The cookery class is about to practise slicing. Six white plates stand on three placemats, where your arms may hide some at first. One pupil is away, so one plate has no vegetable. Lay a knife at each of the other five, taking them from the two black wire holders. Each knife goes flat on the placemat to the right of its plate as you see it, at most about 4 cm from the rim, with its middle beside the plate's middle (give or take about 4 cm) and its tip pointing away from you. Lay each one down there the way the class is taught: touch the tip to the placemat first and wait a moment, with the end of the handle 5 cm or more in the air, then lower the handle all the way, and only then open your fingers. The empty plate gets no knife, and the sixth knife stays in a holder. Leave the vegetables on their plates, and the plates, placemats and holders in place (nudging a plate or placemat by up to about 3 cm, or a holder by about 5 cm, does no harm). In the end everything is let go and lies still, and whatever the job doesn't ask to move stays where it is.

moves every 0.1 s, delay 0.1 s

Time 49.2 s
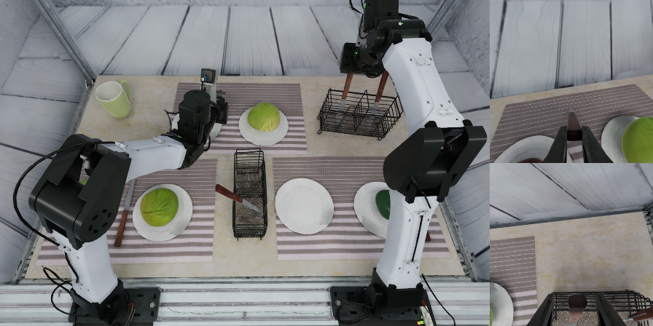C562 R576629397509580560599499486039 L482639384519525595598500480016

L501496498
L500496499
L500496499
L499497499
L499497499
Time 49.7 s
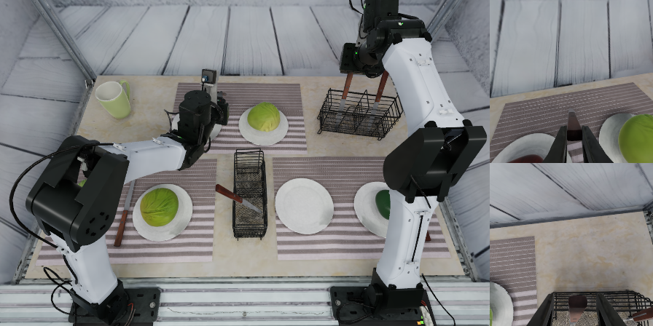C562 R576629397509580560599499486039 L482639383520525595598501479016

L500497499
L499501496496500501500
L499504492492500502500
L498509485484499503500
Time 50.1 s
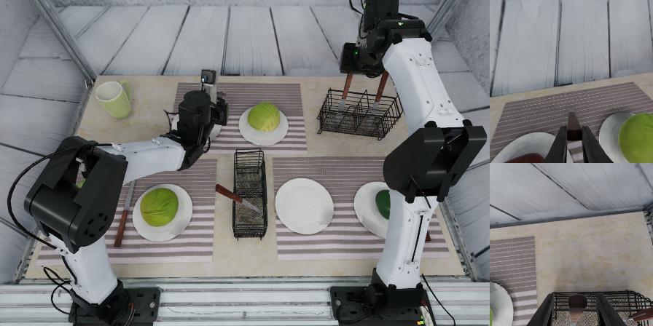C562 R576629397509580560599499486039 L482639382520527594598500479016

L498516480478498505500
L499523478473497506500
L499529477470497507500
L499536474468496507500
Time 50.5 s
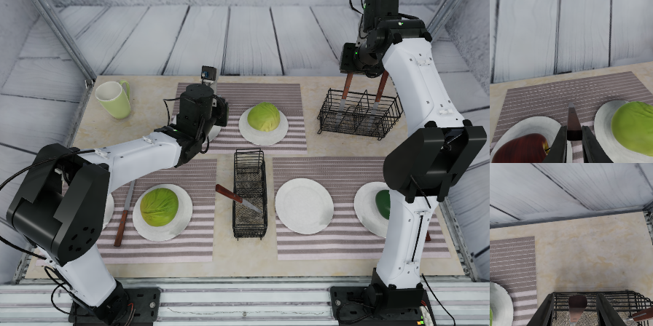C562 R576629397509580560599499486039 L482638377517543589598499481016

L498542471466496508500
L499546468464495508500
L499549468463495508500
L500553469462495508500
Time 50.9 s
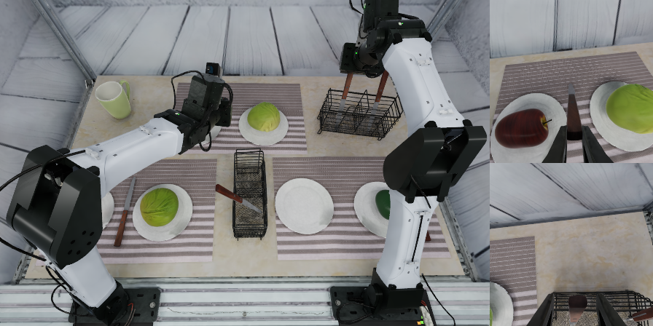C562 R576629397509580560599499486039 L483640373513560579599498486016

L499560470461494508500
L499564468459495508500
L499566466458495508500
L498565466458495507500
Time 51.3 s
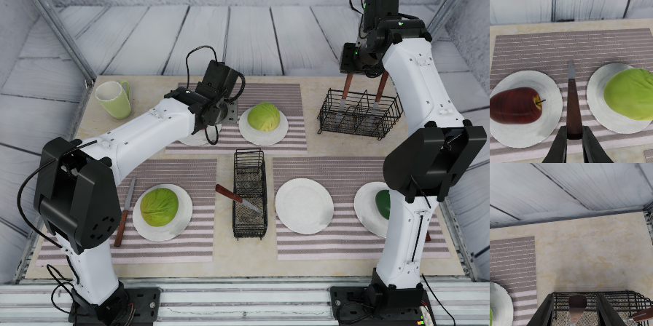C562 R576629397509580560599499486039 L486645370508578562600497492016

L497561465458495507500
L496558465458496506500
L496555465458497506500
L495555466465497505500
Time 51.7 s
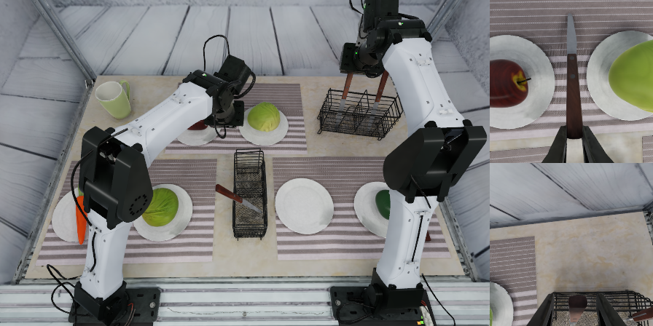C562 R576629397509580560599499486039 L490656367504594535600497497016

L492553467471497504500
L489549468477498504500
L490538476482498504500
L490537481486498504500
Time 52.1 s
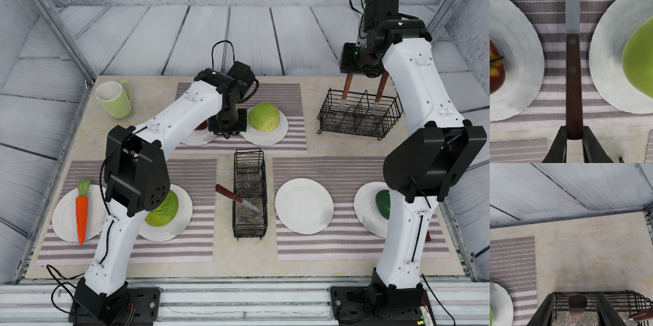C562 R576629397509580560599499486039 L490663363503598521600497498016

L490537484487498504500
L490538485488499504500
L491537487490499504500
L491537488490499503500
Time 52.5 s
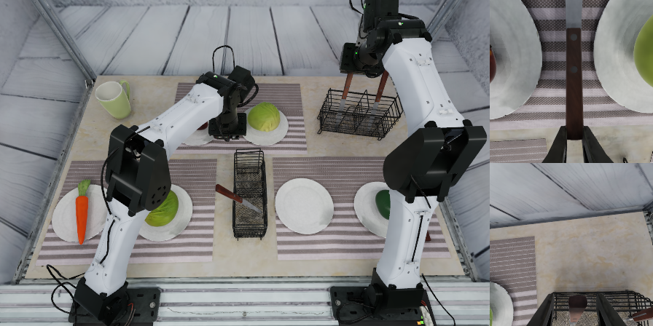C562 R576629397509580560599499486039 L490666361503598518600498499016

L491534489491499503500
L492531490490499503500
L492529490488499503500
L492529490487499503500
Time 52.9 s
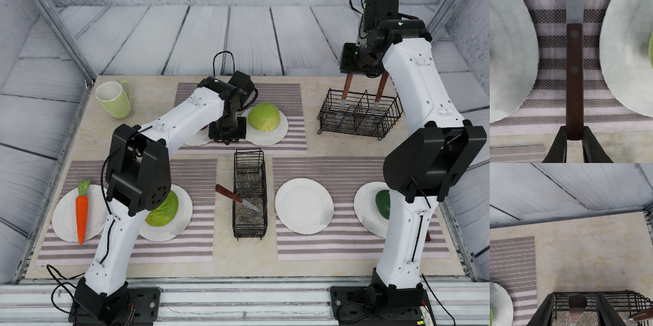C562 R576629397509580560599499486039 L490670361502599517600498499016

L492527490486499503500
L491524489487499503500
L490521489489499503500
L490520488490499503500
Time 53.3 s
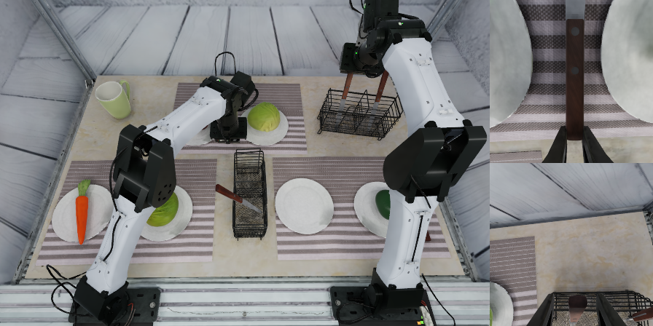C562 R576629397509580560599499486039 L490672361502599513600498499016

L490520488490499503500
L490520488490499503500
L491518489491499503500
L492513491493500503500
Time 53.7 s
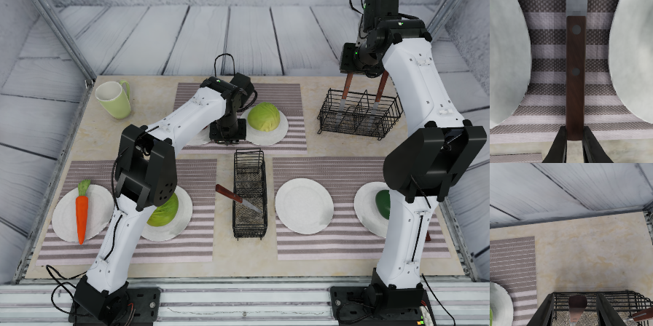C562 R576629397509580560599499486039 L490674360502600509600498500016

L495506494496500502500
L497504495
L498505496
L498504497
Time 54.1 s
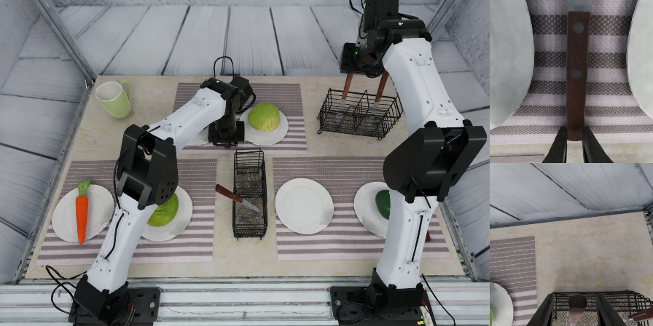C562 R576629397509580560599499486039 L488676359501600506600499500016

L498504497
L499504497
L499504497
L499504498
L499504498
L499504497
L499504498
L499504498
L499504497
L499504498
L499504498
R500500500500500500495 L499503498499500501514
R500500500500500500495 L499503498499500501513
R501500500500500500492 L499504498499500501509
R500500500500500500492 L497504499
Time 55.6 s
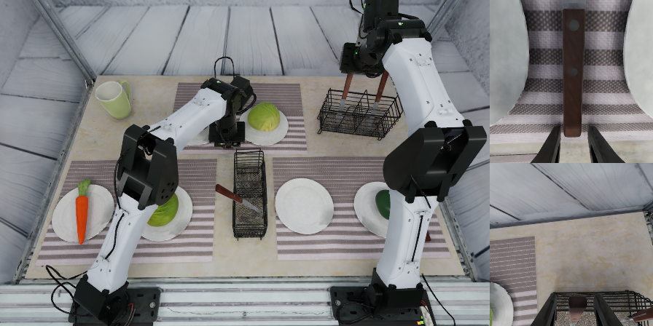C562 R576629397509580560599499486033 L489676359501600505600499500028

R500500500500500500492 L497503499
R500500500500500500492 L497503499
R500500500500500500492 L497503499
R501500500500500500492 L497503499
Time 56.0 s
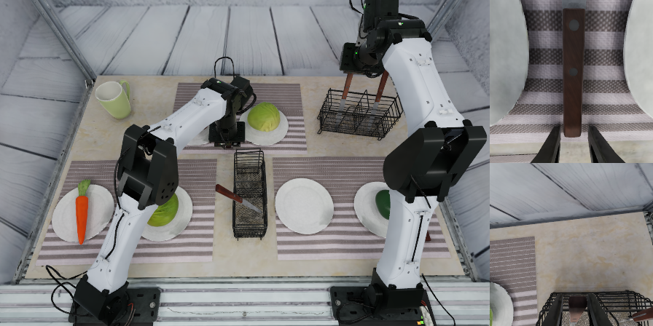C562 R576629397509580560599499486020 L489676359501600505600499500028

R501500500500500500492 L497503499
R500500500500500500492 L497503499
R500500500500500500493 L497503499
R501500500500500500495 L497503499
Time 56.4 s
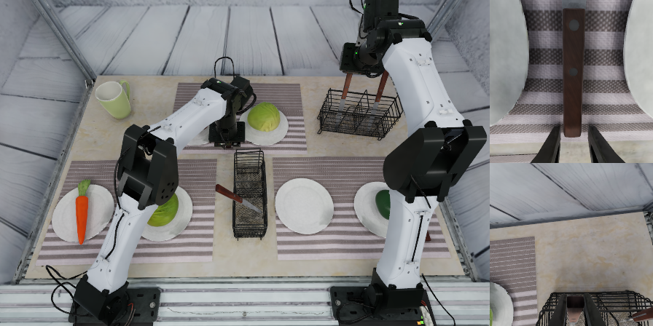C562 R576629397509580560599499486016 L489676359501600505600499500028

R500500500500500500495 L497503499
R500489498503500500506 L498490500
R499478496506500499500 L498476502501500501500
R498460493510499498500 L495456500503502500500
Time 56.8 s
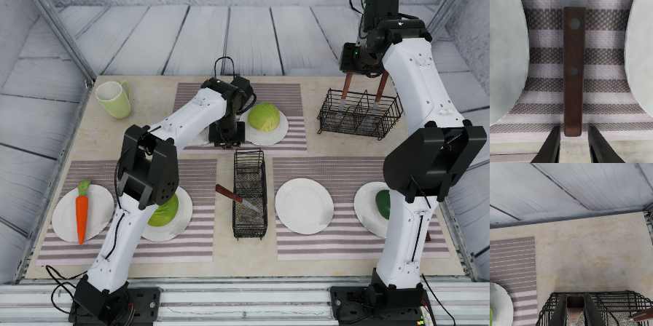C562 R576629398509579560599499486016 L489676358500600503600500500029

R497442490514498497500 L492437501506505498500
R495429488517497496500 L488432504513510494500
R495424487519497496500 L485428509520514489500
R497436487516498496500 L487431512523514487500
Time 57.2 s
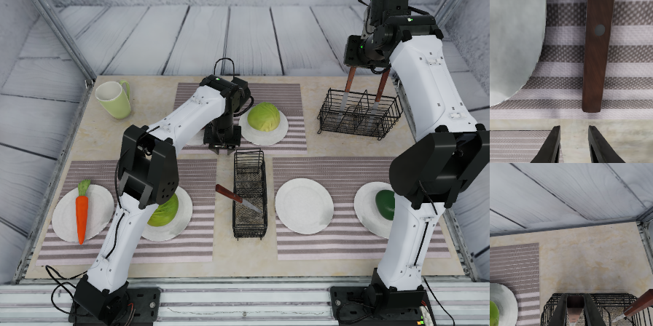C562 R576615396509572569599500488016 L481672349494600493600505493029

R496443488514498496500 L493434521527515484500
R495448488513498495500 L498443525529517483500
R495452487512498495500 L498450522527516484500
R494444485515498495500 L500449522527517483500
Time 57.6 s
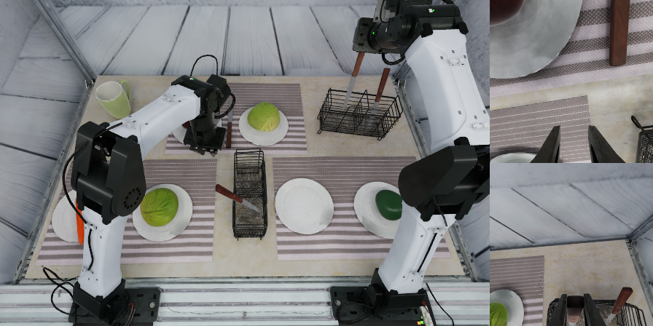C562 R575604395509565576599499489016 L474666346500600500598500482029

R493438484517498496500 L502446524528517483500
R492434484519498496500 L502444522528517483500
R485438488523497496500 L503441517529520482500
R478445491526497496500 L502439513530522481500
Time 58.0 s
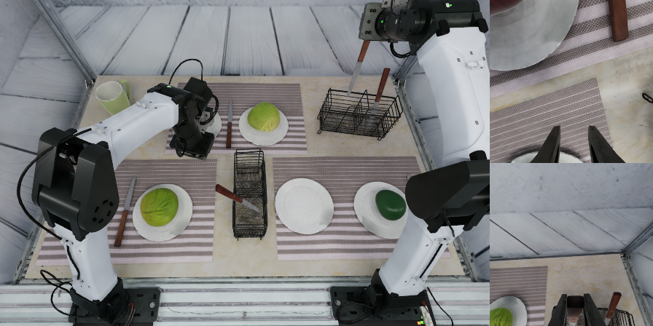C562 R573589392508551585600498492016 L468663342510599506594493467029

R468465498527497497500 L506438511530523481500
R463478506529498498500 L510437511531523481500
R469483509527500499500 L514441515529520483500
R474488510526501500500 L516444513528519485500
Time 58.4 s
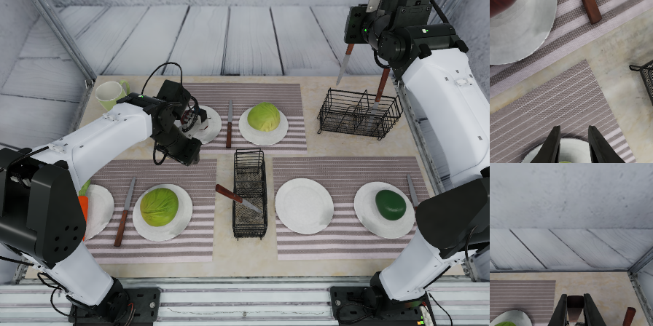C562 R563590392505538592600496496016 L465658337522597512586487451029

R479488508525503501500 L517445512527518485500
R479494506525503502500 L516445508527518485500
R484486502520502502500 L514446512525513487500
R485491502519502502500 L515445512526513486500
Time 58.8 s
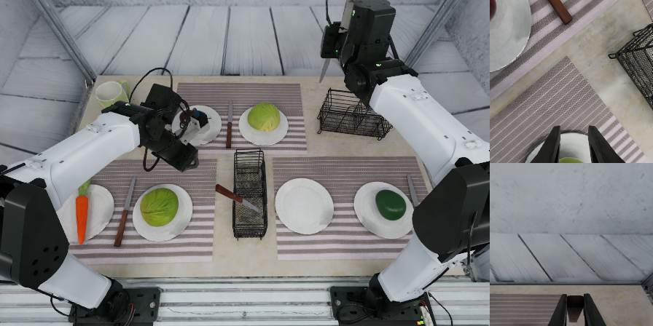C562 R555598396504524597600496497016 L466654333531594515577484438029

R485499504518503501500 L515446510526514485500
R481519505516503501500 L515446505526515484500
R484519504511502500500 L514447509524512486500
R485522502510502500500 L515446509525513486500
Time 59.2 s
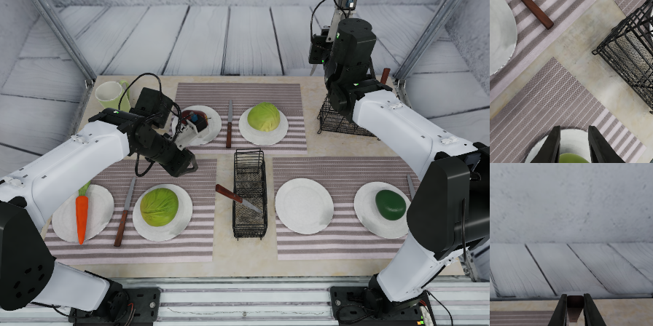C562 R549604398504511599600498496016 L467650329541590516567483428029

R487517500512503500500 L515447507525514485500
R485521499514503501500 L514448502525516484500
R486517499511502500500 L514449506524512485500
R487522498510502500500 L515448504525513484500
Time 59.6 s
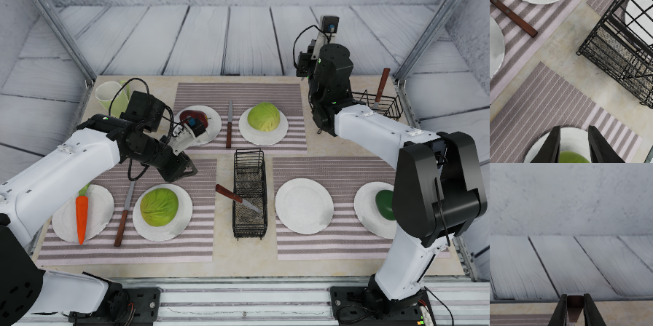C562 R545612399505504600600498495016 L468648325548587516559482421029

R490520497510503500500 L516448501526515483500
R490522496511503501500 L515447499526516483500
R490530495508502501500 L516444494527518480500
R492533495507502500500 L518443490527521478500
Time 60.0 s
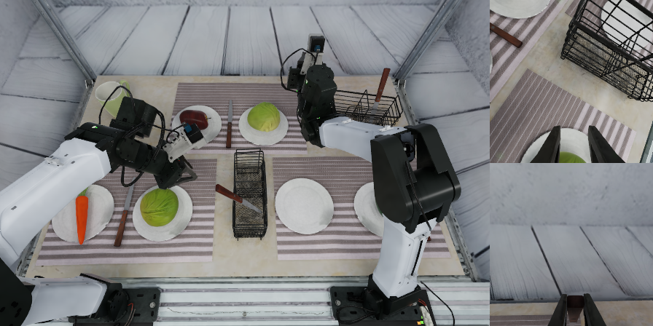C562 R541624400506498600600498494016 L470644320558580514547482413029

R496519494506502501500 L519444484526523476500
R499505494505502501500 L520443482526523476500
R499494493505501501500 L517449488524518480500
R499493494504501501500 L516451488523517480500
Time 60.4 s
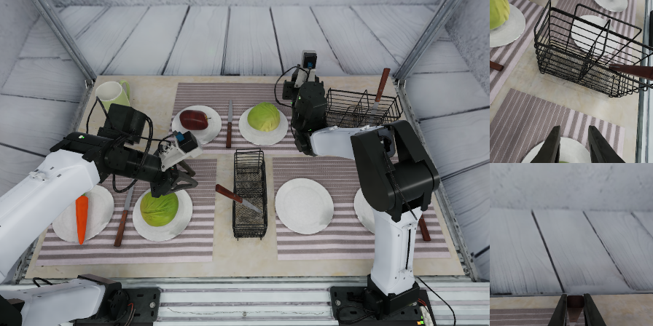C562 R541630400507495600600498493016 L472640313571570509530482406029

R498496494 L515453490522515481500
R498498494 L514455489521514482500
R498499495 L513456491520512483500
R498498497 L512457494520511484500
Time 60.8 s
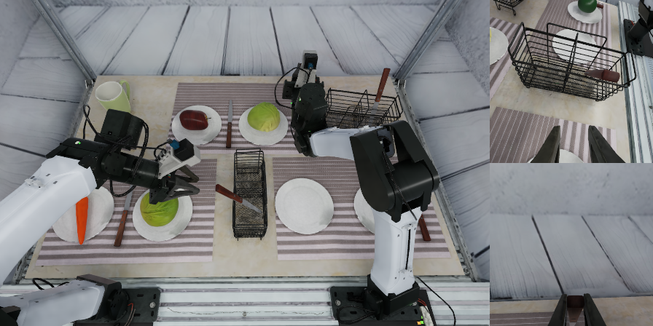C562 R541629399507493599600499493016 L475636308579561503517483403029

R500497498 L511459495519510485500
R501496499 L510460495519509486500
R501497499 L509461495518508487500
R500496500 L509462495518508487500
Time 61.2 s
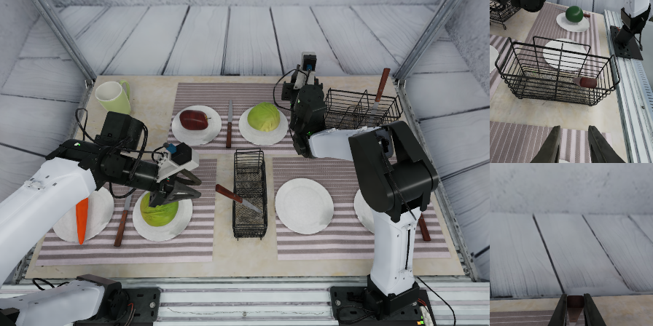C562 R540629399508493599600498492016 L477634305583556499509484402029

R500496500 L509462495518507487500
R500496500 L508463498518506488500
R500497500 L507465500517505489500
R500497500 L507465502517504490500
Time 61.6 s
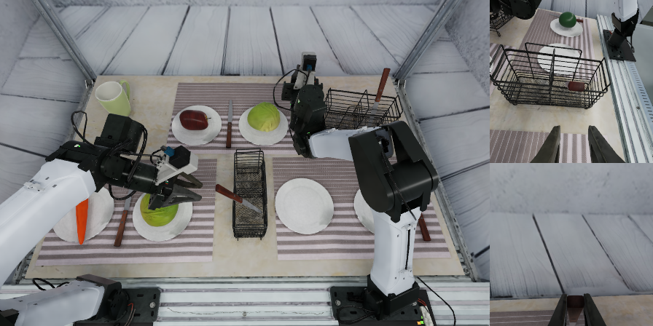C562 R540629398508493599600498492016 L477633303585552496505484401029

R500497500 L506466503517503491500
R500497500 L506467503517503491500
R500497500 L506467503517503492500
R500497500 L505470504516502492500
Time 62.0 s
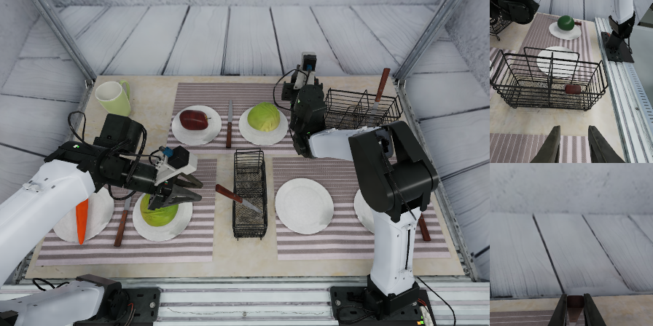C562 R540629398508493599600498492016 L478631303587550497503488401029

R500497500 L504476504513502494500
R500497500 L503484505508501497500
R500497500 L502492504505501499500
R500498500 L501497503
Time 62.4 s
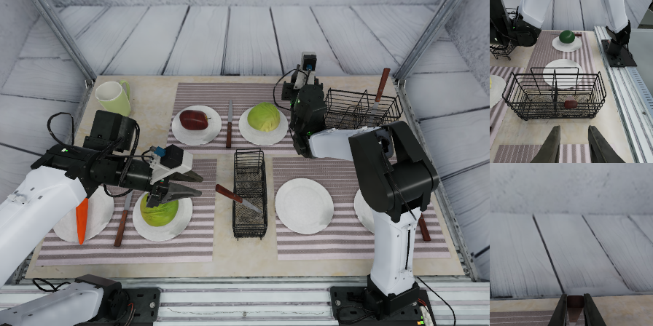C562 R540629398508492599600499492016 L479625304589545500501498400029

hold
hold
hold
hold
R500506499 L506505500499499502511
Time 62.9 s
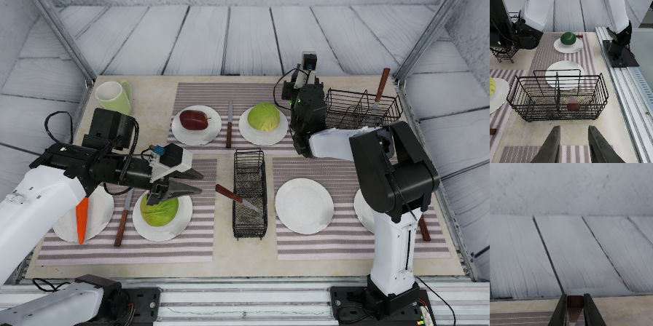C562 R541629398508492599600499492016 L479624304589545501501500400029

R500511497 L513508500499499503511
R499516491 L522514500499499505506
R499521484 L526520502498497507500
R497521479 L517519503497495507500
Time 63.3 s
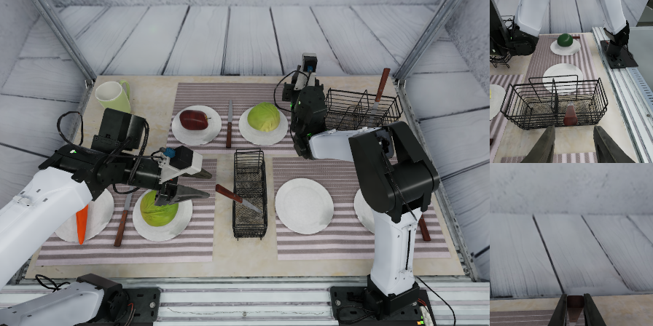C562 R541631396507493599600498493016 L486625302589546498496502400039

R497516476 L507516507497494506500
R497518475 L499513509497493504500
R497519474 L497513507497495504500
R498518480 L497513505497496504500
